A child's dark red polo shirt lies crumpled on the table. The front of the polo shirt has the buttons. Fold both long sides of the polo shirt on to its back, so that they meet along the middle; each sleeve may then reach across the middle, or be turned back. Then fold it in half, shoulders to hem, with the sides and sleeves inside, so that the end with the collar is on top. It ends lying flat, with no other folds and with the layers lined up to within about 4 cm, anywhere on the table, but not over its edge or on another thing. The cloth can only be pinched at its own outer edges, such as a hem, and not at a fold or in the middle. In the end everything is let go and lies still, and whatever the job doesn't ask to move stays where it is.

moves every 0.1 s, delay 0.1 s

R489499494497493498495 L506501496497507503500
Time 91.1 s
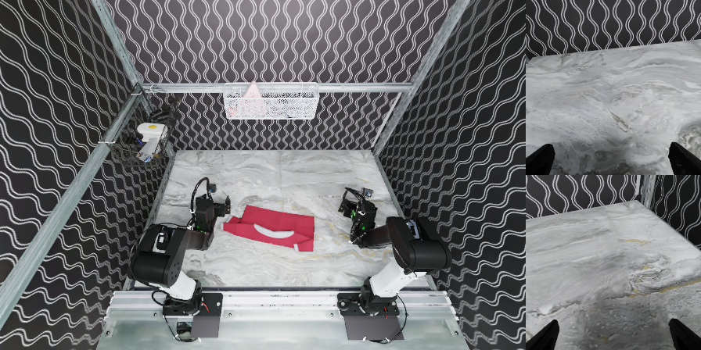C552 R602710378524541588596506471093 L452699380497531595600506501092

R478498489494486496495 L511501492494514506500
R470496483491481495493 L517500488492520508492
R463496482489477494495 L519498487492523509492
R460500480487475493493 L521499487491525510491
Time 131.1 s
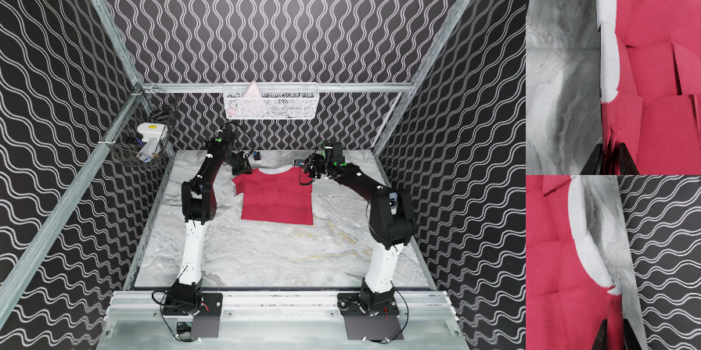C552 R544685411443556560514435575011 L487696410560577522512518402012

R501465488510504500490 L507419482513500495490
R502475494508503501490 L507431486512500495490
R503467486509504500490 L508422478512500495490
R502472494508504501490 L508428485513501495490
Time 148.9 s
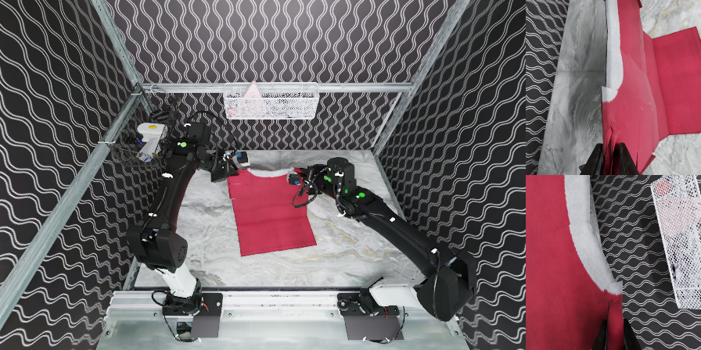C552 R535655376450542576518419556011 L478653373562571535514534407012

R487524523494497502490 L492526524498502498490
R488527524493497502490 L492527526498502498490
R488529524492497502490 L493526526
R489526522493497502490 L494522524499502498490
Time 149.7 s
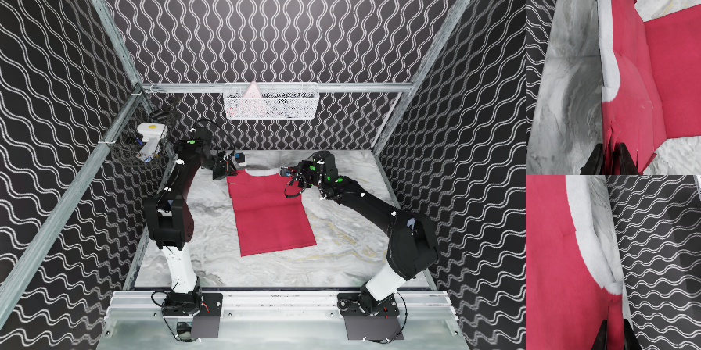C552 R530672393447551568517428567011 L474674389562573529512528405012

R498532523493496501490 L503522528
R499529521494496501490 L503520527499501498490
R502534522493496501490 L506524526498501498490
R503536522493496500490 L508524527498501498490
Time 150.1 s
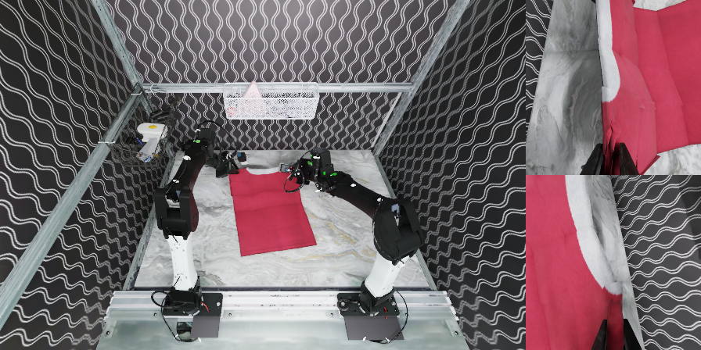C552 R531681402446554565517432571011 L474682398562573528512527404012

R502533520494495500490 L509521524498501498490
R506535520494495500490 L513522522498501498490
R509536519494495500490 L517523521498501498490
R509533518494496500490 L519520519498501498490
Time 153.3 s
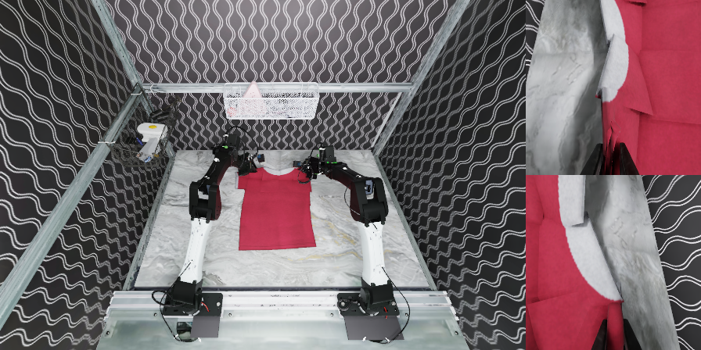C552 R547714430442562552513444582011 L493709421563572529512529405012

R501503498
R500502498
hold
hold
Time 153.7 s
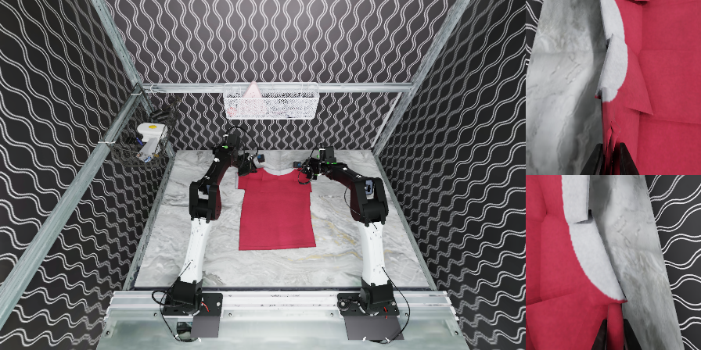C552 R547715429442563551513445583011 L493709421563572529512528405012

R500497501
R500497501
R500497501
R500497501
R500498501
R500498501
R500498501
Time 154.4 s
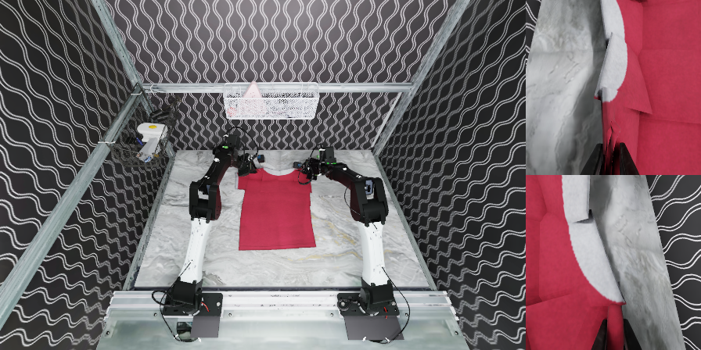C552 R547715429442563551513445583011 L492709421563572529512528405012

R500498501 L500498500
R500498501 L500498501
R500498501 L500497501
R500498501 L500496501
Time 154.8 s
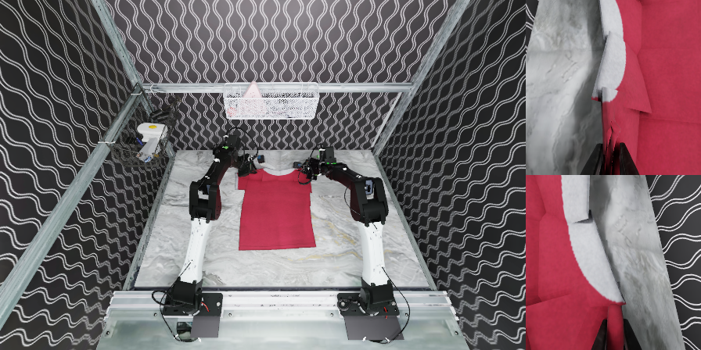C552 R547715429442563551513445583011 L492710420563572528511527404012

R500498501 L500496501
R500498501500500500528 L501496501501500499528
R500498501500500500528 L501497501501500499528
R500498501500500500522 L500497501501500499522
L501497501
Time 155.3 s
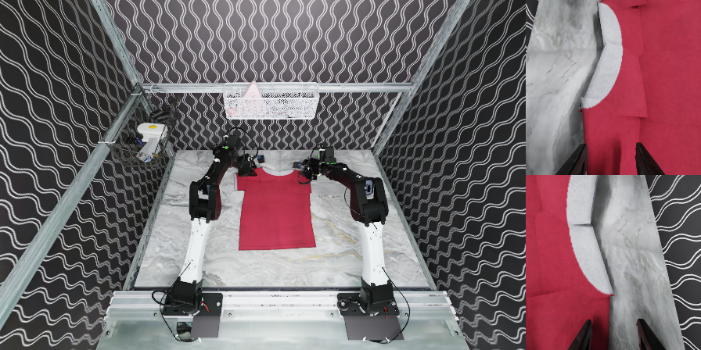C552 R547715429442563551513445583038 L492710420563572528511527404038

L501496501
L501495501
R503477498 L497473500503500499500
R506456495 L494450498505500498500
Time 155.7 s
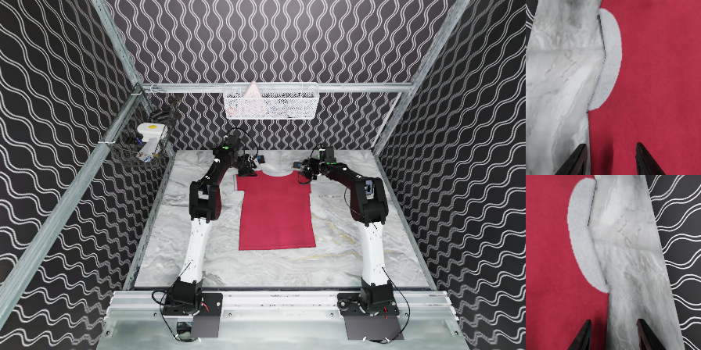C552 R547715429442563551513445583038 L492710421563572528511527405038

R511448490499504501500 L491443496505495497500
R515441488499507502500 L488440495505490496500
R519453484497514504500 L484460495503483495500
R522477479492519505500 L481484499501477494500
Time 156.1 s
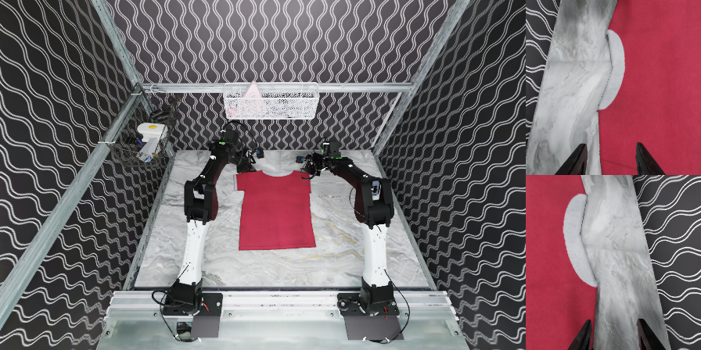C552 R550700427443562554518445582038 L491694417564569534518530406038

R525500476488523505500 L480504503500473495500
R526506479488525505500 L479509508500470495500
R527501483490527506500 L479504512502469495500
R527492485493527506500 L479495513504469495500
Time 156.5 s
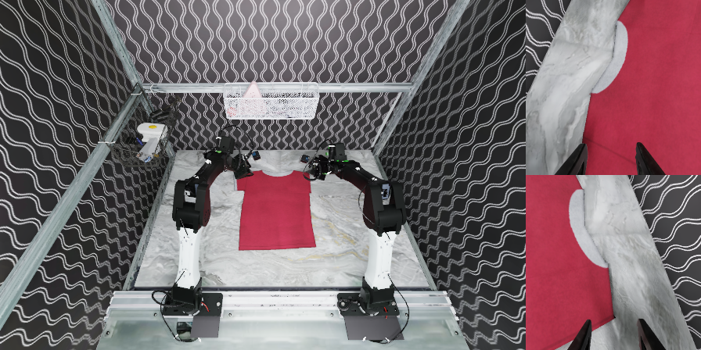C552 R556703418450568554534458584038 L487699412557570542538523410038

R528487487495528506500 L479491513505468495500
R528487486495528506500 L479491512505468495500
R528490485494528506500 L480494511504468495500
R528494484493528506500 L479496510504468495500
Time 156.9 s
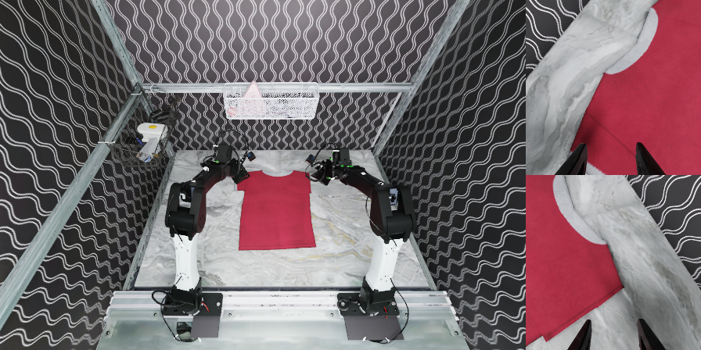C552 R562702412461571559556468576038 L482701412546569556563520425038

R529495484492528506500 L480497508503469495500
R529496482492528506500 L481497506503469494500
R529497480491527506500 L482496506503469494500
R529499477491527506500 L481496505503468495500
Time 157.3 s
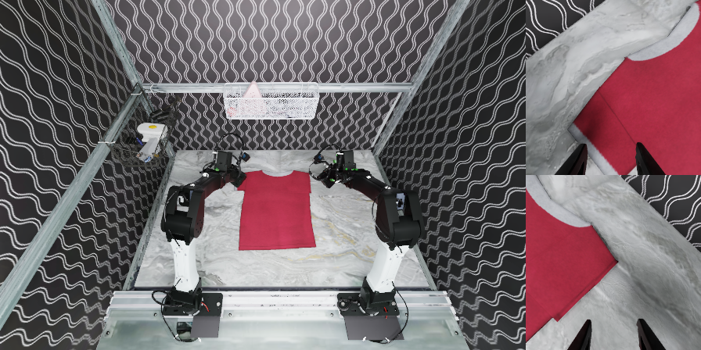C552 R569701407472574561575477562038 L477704411531569566582515445038

R529500476490527506500 L480497504503468495500
R529501475490528505500 L479498503503468495500
R528501475489528505500 L478499502502468495500
R528502474489528505500 L478499502502468495500
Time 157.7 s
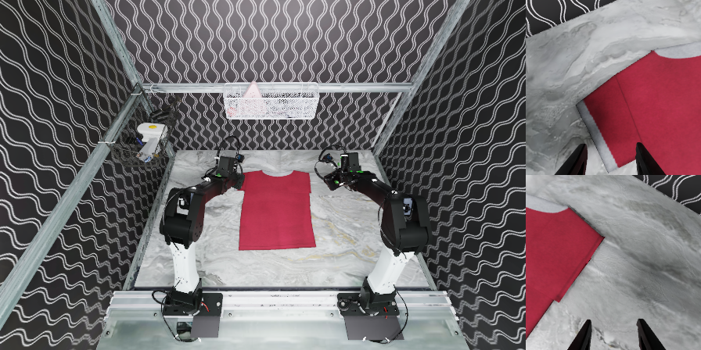C552 R576701401482579559589488544038 L472706410515569570595510470038

R529503473489527505500 L478499501502468496500
R530504472489527505500 L478499500502467496500
R529504471489527505500 L478503499502467496500
R527503471489527505500 L478507497501468496500
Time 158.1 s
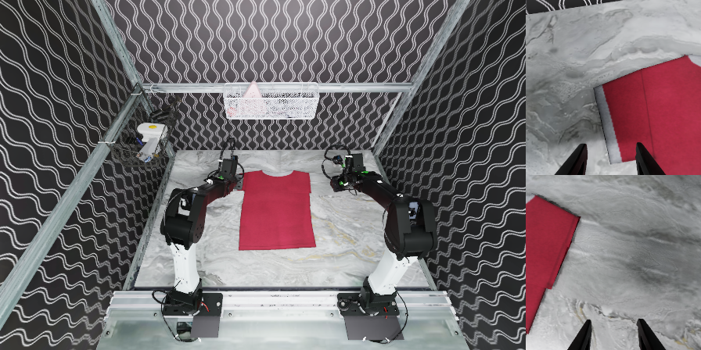C552 R583702396491584554598497522038 L468707410499570571600505497038

R520502477492520503500 L481508496500475498500
R513501484494513501500 L484515497500483500500
R508500489497508500500 L488520497499489502500
R506499492498505499500 L490524498499492503500
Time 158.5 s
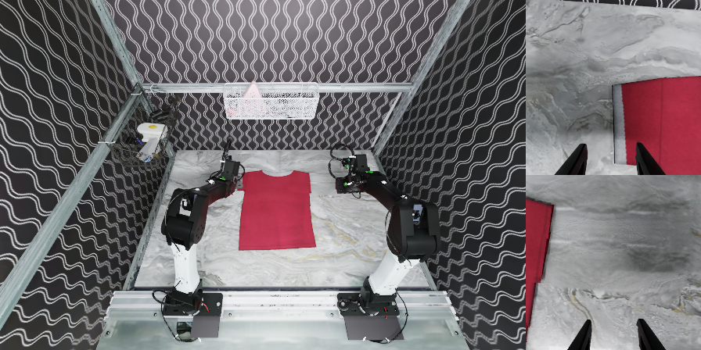C552 R587702391496588548600503504038 L464708409487570570598500518038

R505498494500503498500 L492523500500494503500
R505497495500503498500 L494523502500495503500
R504498496 L495523501499496503500
R503498497 L495521502500496503500
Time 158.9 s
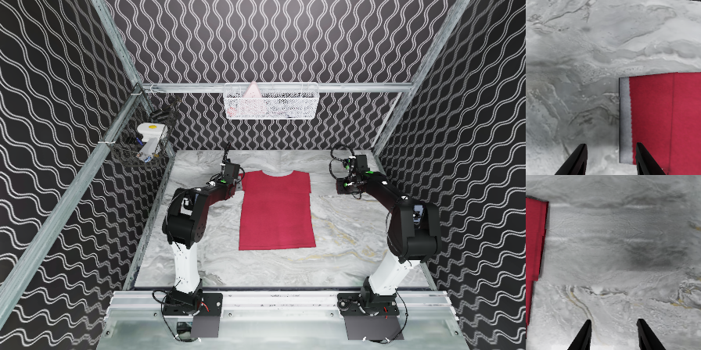C552 R588702390497588548600502502038 L463712408485570570598500521038

R502500498 L495521502500497503500
R501502498 L495521501500497503500
R500501500 L495518501499497503500
L495515501499497504500
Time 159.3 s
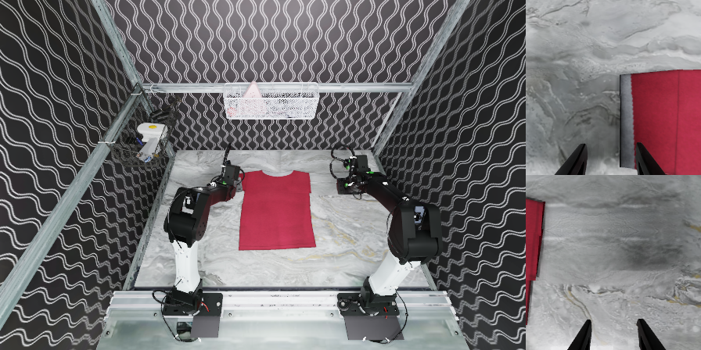C552 R588702389499588548600501501038 L463714408485570570598500522038

L495513502500497504500
L495512502500497504500
L495513502500497503500
L495513501499497504500
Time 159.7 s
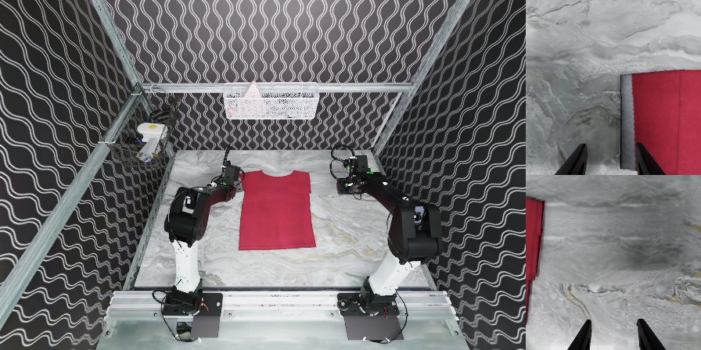C552 R588702389499588548600501501038 L463715409484570570598500522038

L496512500499498503500
L497506500
hold
L500498501
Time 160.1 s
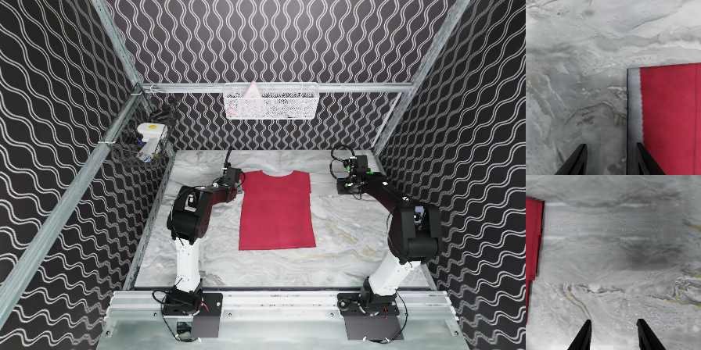C552 R588702389499588548600501501038 L462718409481570569597503524038

hold
hold
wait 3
L502501502
L505501504499502500500
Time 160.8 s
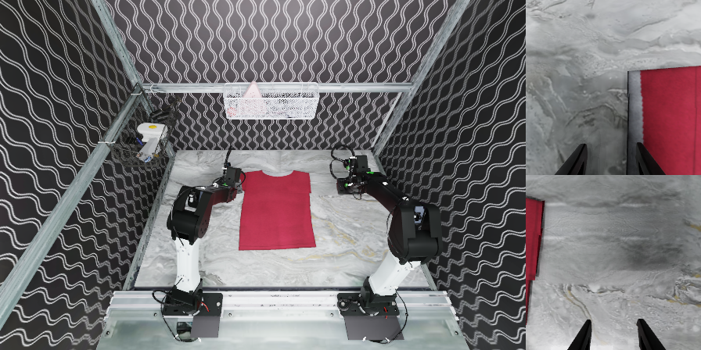C552 R588702389499588548600501501038 L462718409481570569597503524038

L506502506499503500500
L508502508500504500500
L509500510500504500500
L510497512501505499500
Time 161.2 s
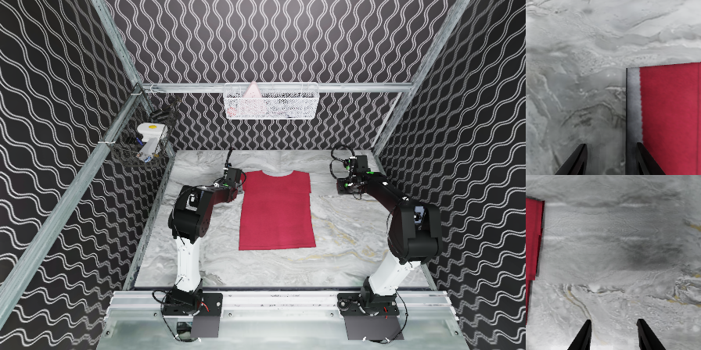C552 R588702389499588548600501501038 L462720409481570569597503524038

L511496513501506499500
L511496513501506499500
L511497513501506500500
L511498512500506500500
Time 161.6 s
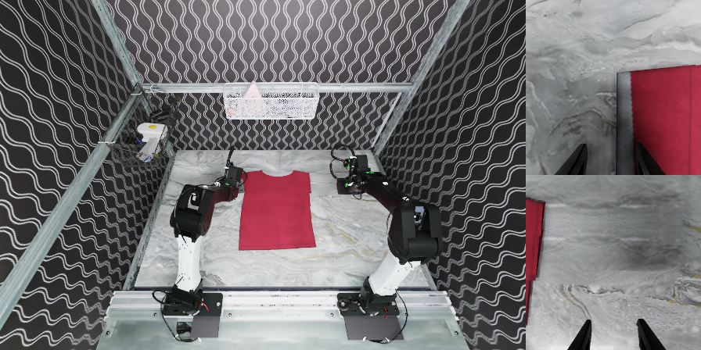C552 R588702389499588548600501501038 L464720411483570569598503521038

L509500509500505500500
L507502507500504500500
L505504505500503500500
L505505505501503500500
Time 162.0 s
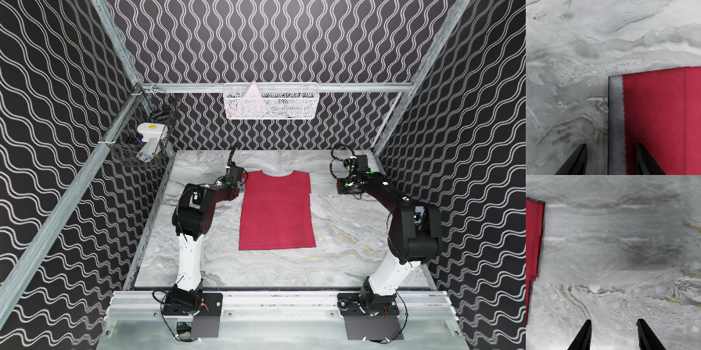C552 R588702389499588548600501501038 L465721412485570570598503519038

L504508505
L504510504
L500500500500500500500
L500500500
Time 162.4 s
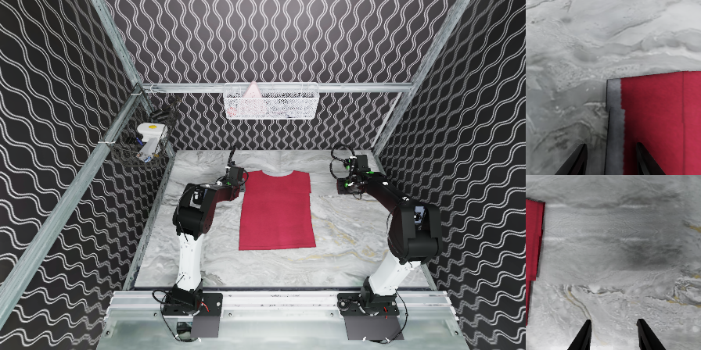C552 R588702389499588548600501501038 L466721414485569571598502519038

hold
hold
L500501499500500500462
L500501499499500500462
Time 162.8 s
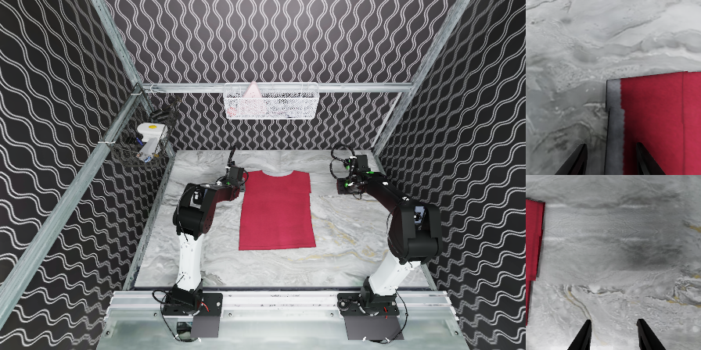C552 R588702389499588548600501501038 L466721414485568571598502519028

L498501499499500500484
L498501499499500500489
L498501499499500500489
L499501499499500500489
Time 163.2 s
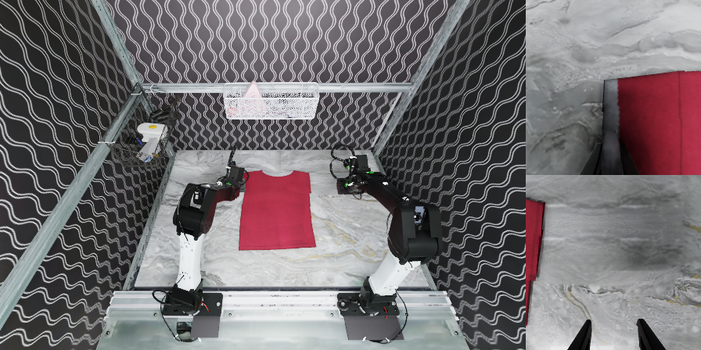C552 R588702389499588548600501501038 L466721414485568571598502518012

hold
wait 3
L506486499502503503490
L511472499504505506490
L511469500505505506490
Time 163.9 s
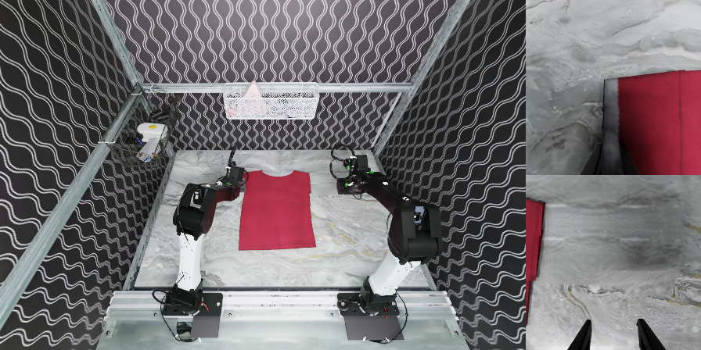C552 R588702389499588548600501501038 L466721413485569571598503518012

L514455501508505507490
L516444504511505506490
L515439505512504506490
L519436506513504507490
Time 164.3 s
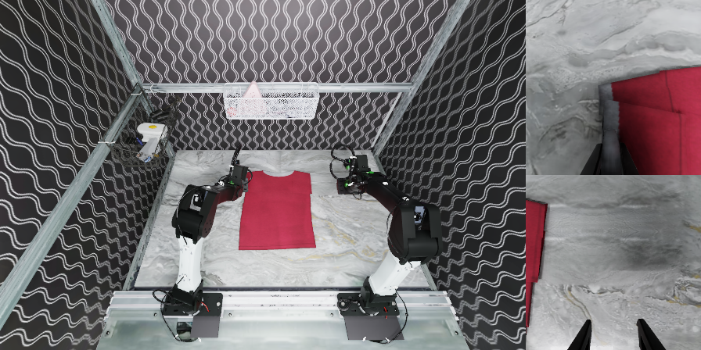C552 R588702389499588548600501501038 L470715412484567573599509513012

L522437506512504508490
L523440506511504508490
L526442504510504508490
L528443503510504509490
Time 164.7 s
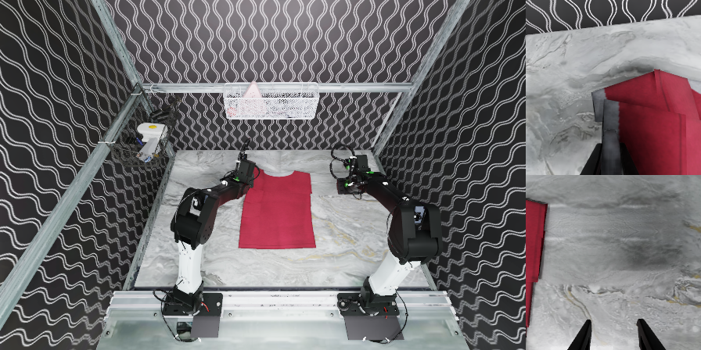C552 R588702389499588548600501501038 L477703412484561578598515509012

L527446502510504508490
L531449501509504510490
L533452500509503511490
L532456500508502511490
